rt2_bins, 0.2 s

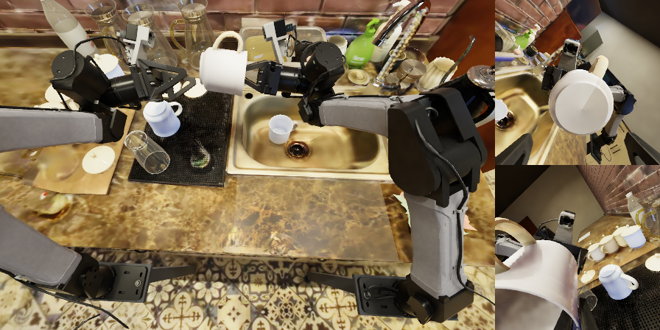R 454 44 395, 0 99 15, 82 9 -57, 7. L 407 154 419, 23 -97 8, -63 -9 77, 91. Camera 56 0 734, 43 3 -90, 4 -100 -2

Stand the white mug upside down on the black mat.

0 128 128 128 128 127 128 255 128 128 128 128 128 128 0
